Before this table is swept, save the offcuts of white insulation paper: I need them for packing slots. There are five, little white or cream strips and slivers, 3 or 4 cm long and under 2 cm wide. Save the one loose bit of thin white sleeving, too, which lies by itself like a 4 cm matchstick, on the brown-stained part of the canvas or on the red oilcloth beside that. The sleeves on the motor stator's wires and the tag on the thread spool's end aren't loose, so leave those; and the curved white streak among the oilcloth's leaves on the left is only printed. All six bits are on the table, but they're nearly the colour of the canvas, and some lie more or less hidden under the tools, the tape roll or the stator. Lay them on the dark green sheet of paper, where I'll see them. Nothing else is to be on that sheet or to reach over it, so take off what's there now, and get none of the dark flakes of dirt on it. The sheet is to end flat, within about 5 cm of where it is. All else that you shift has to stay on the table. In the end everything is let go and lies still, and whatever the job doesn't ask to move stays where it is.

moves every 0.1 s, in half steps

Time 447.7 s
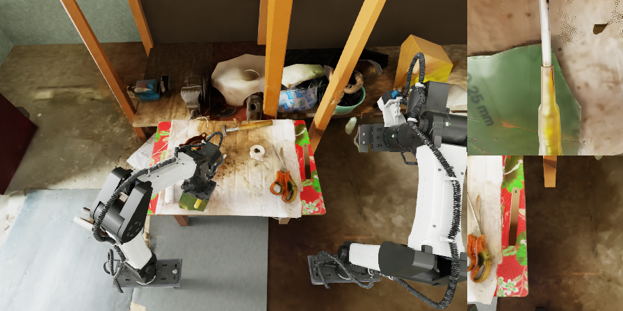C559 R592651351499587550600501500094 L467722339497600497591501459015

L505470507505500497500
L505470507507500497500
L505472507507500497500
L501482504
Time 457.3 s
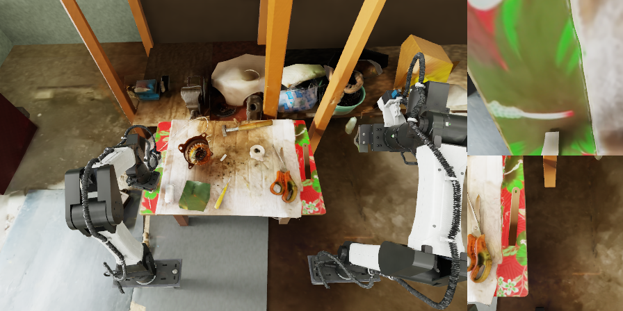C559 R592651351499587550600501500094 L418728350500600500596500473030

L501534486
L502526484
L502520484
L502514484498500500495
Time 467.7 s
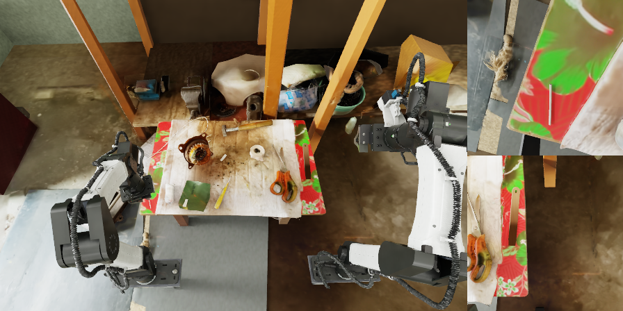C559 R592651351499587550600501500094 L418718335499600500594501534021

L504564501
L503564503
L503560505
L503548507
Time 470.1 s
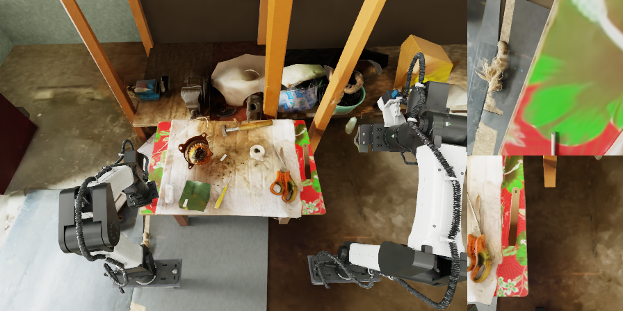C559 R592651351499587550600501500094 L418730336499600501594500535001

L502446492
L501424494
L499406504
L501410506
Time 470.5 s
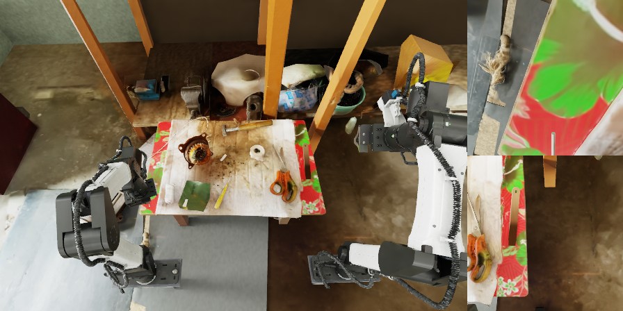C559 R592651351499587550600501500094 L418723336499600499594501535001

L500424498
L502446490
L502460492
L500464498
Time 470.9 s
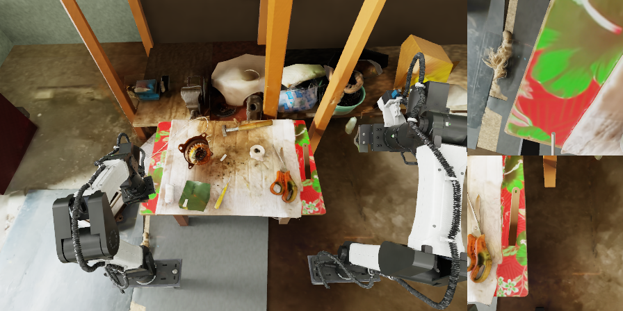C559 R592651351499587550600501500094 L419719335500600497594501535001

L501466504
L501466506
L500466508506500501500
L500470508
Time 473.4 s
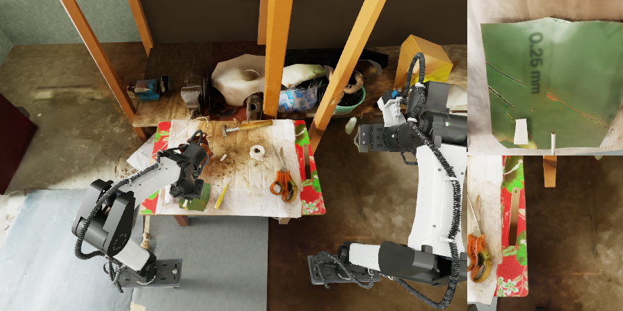C559 R592651351499587550600501500094 L458720337500600501599500484001

L500552500
L498544500
L498536498
L498530498
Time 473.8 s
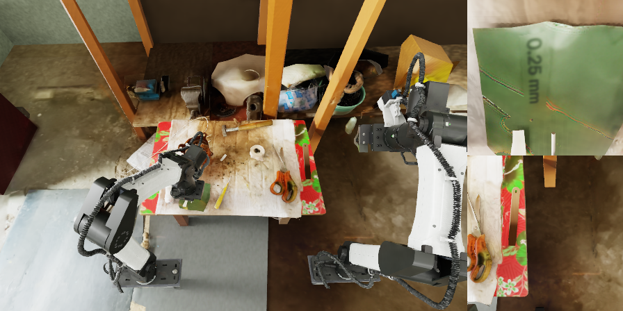C559 R592651351499587550600501500094 L458722338500600502599500484001

L497530495
L497530495495498503500
L495530493493498503500
L497526495
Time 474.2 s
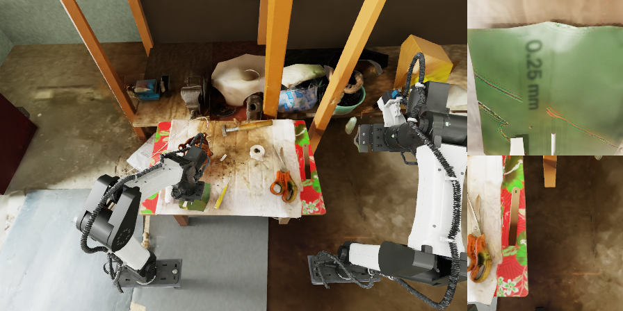C559 R592651351499587550600501500094 L458725337499600500599501484001

L498514498
L500504502
hold
hold
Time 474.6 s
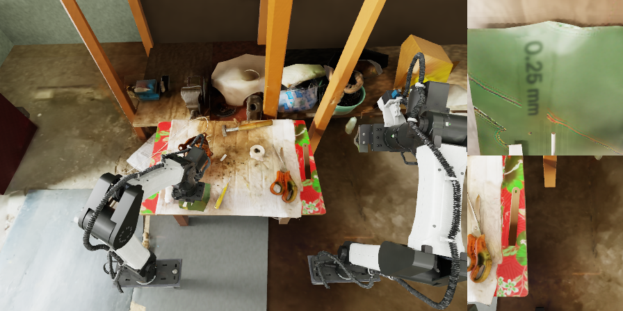C559 R592651351499587550600501500094 L458726337499600500599501484001

hold
hold
R483522504494500499500 L498500498500500500513
R466544507490498500500 L498500498500500500513
R440580513482498500490 L498500498500500500509
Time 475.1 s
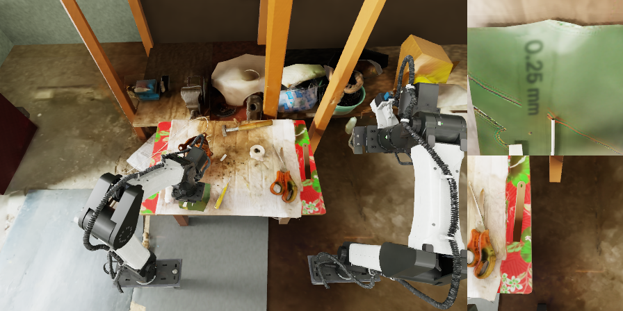C559 R588656351497589545600502503092 L458726337499600499599501484013

R430600521478500499490
R424608528476504497487 L500476500
R425614534477508495492 L500450500
R424620536475508494492 L487412501
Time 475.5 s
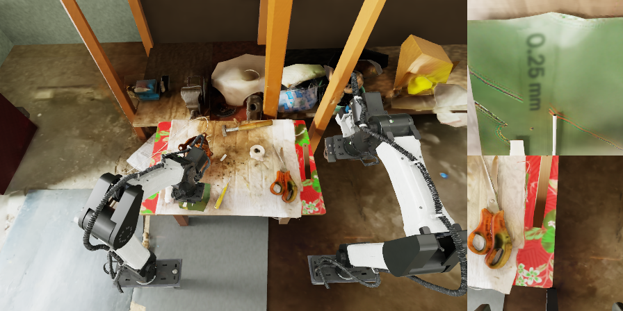C559 R573673352495595530600503508076 L458724337498600498599501484014

R424620536475510494495 L478378505504498499500
R424618536477510495500 L435370506513490497500
R423620534477508495500 L394382498516482500500
R422622527477506495500 L363412487516478502500
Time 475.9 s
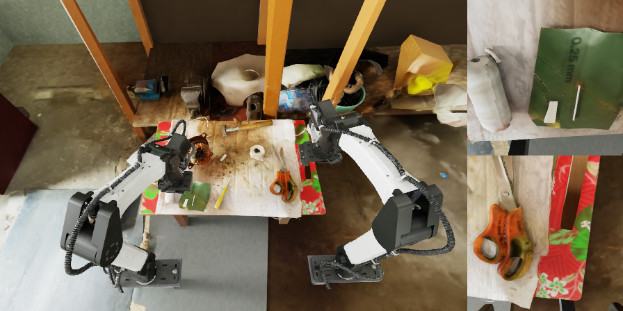C559 R559692357496599515600502509073 L448708340501600506600499495014

R420622525475506494500 L359434487516482504500
R430610521477506495500 L374458486513488505500
R437596516479504495500 L391470485509492506500
R449562517488504497500 L423476489507500506500
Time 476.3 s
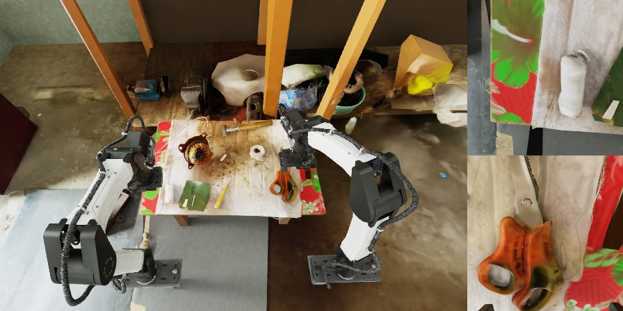C559 R549711359500600501600499509073 L428701340499599513599499511014

R457540517494504501500 L445476490507504504500
R473520510496504501500 L471478491507508504500
R485512505496504501500 L486480491505508503500
R490508500 L495484493503508503500
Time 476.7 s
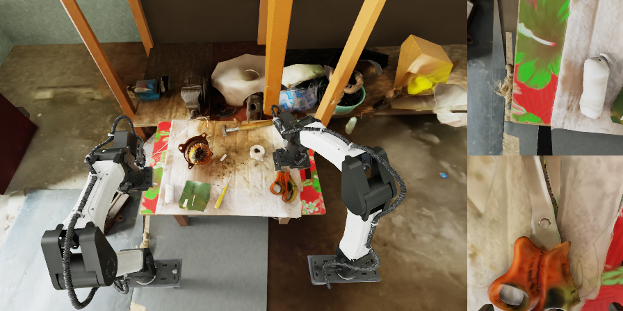C559 R545714362500600501600500508073 L423700340498599515599500511014

R493506496 L495486493504506501500
R493506496 L495486493504506501500
R493506496 L495486493504506501500
R495506495 L497488493
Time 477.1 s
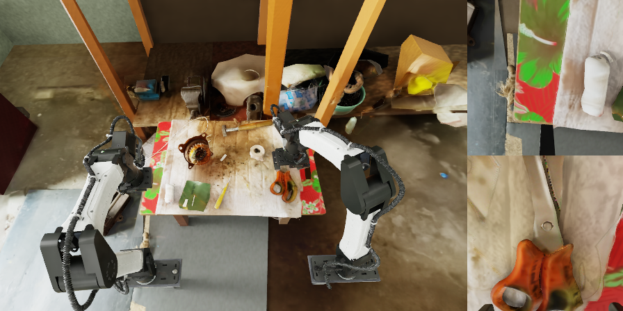C559 R545714362500600501600500507073 L422699339498599516600500509014

R498504491 L499492496
R500502492 L500496498
R502500492
R502500492
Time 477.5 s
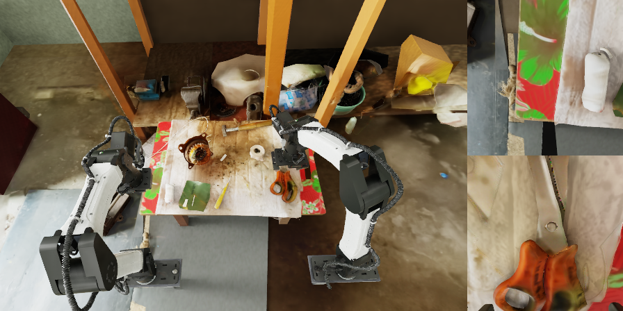C559 R544714362500600501600500507073 L422699338498599516600501508014

R504500493
R503500495
R503500497
hold
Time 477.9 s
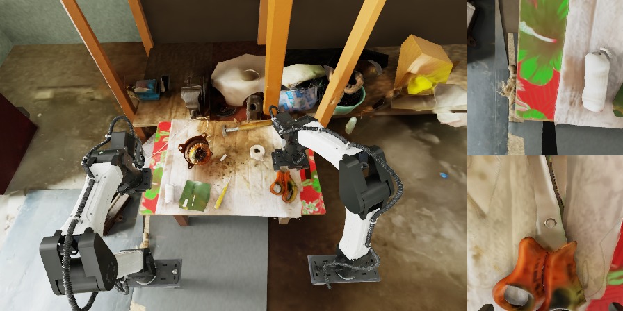C559 R544714362500600500600500507073 L422699338498599516600501508014

hold
hold
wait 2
R490498491500486500495
R479496485500470500495
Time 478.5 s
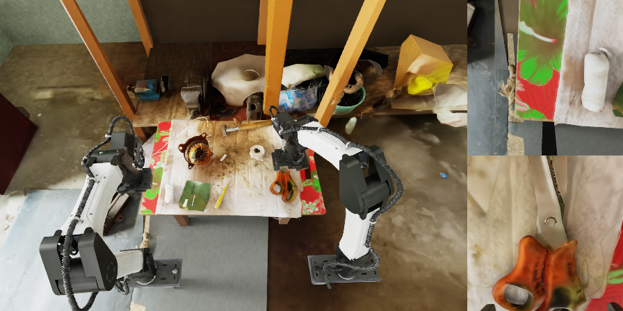C559 R544714361500600499600500509070 L422699338498599516600501508014

R463496471500448500488
R453498463500430500490
R448500457500420500487
R451504454500414500491
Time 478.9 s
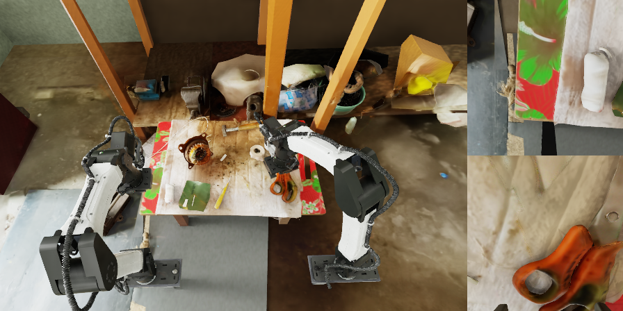C559 R535714356500600499592500539053 L422699338498599516600500508014

R453506452500412500487
R455510453500412500491
R455508455502412500487
R454506457502412502490
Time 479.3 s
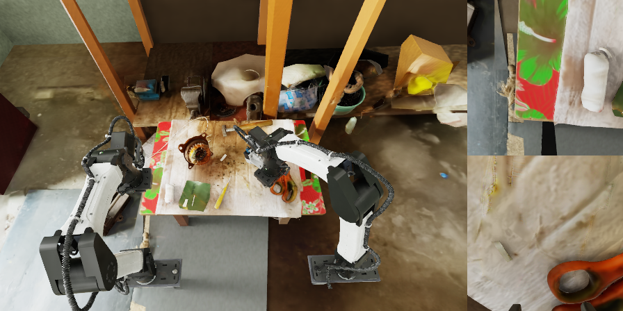C559 R526715348502600498567501574036 L422699338498599516600500508014

R459506464503420503489
R462506471503428503493
R472506479503442503494
R478506487503454503500
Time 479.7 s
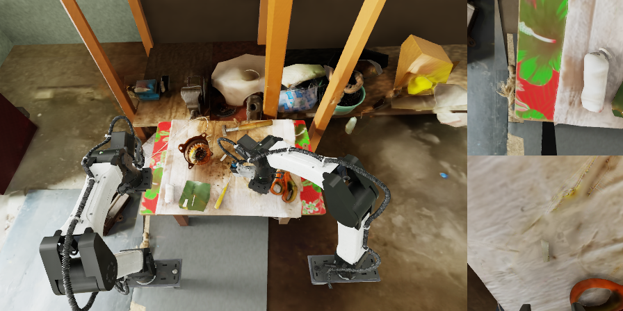C559 R520715343502600498539501592026 L422699339498599516600500508014

R489506495503470503500
R494506501503482503500
R497506503503488503500
R497506503503492503500
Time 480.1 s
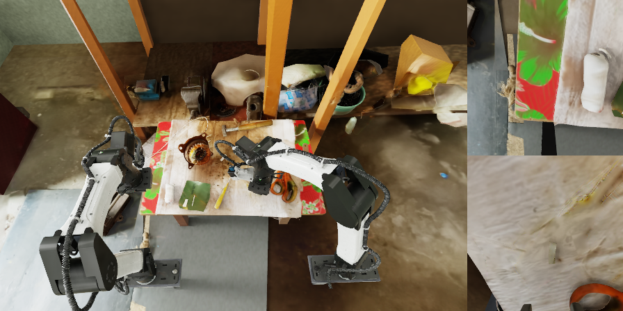C559 R520715342502600498532501595025 L422699339498599517600500508014

R497506503503492503500
R497506503503494503500
R498506502
R500504502
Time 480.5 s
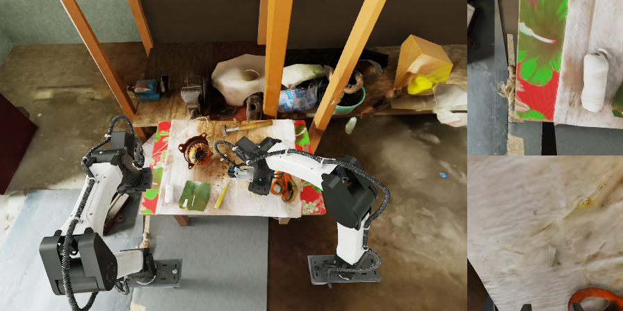C559 R519716342501600499530501595025 L422699339498599517600500508014

hold
hold
hold
hold
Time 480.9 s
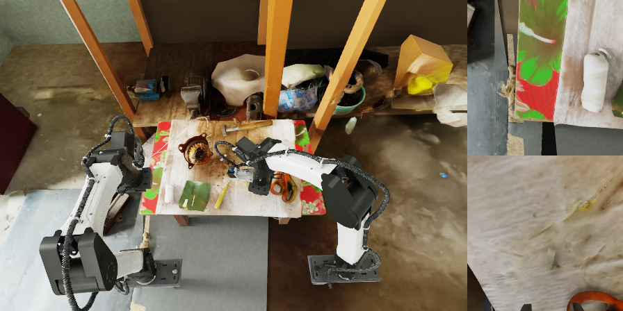C559 R519717343501600499529501596025 L422699339498599517600500508014

R500496500
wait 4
R500514500
R500530502
R500544502
R497552505
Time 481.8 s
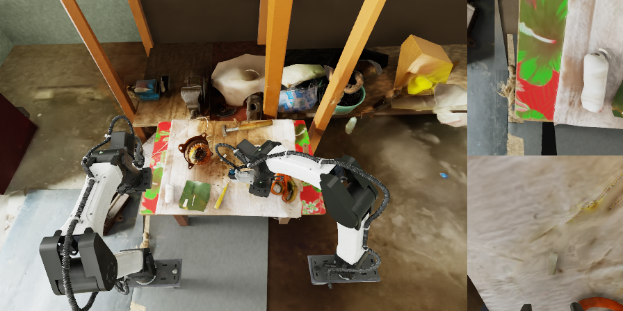C559 R520720342501600499529501596025 L422699339498599517600500508014

R496550507
R496550507
R497546505
R499544504
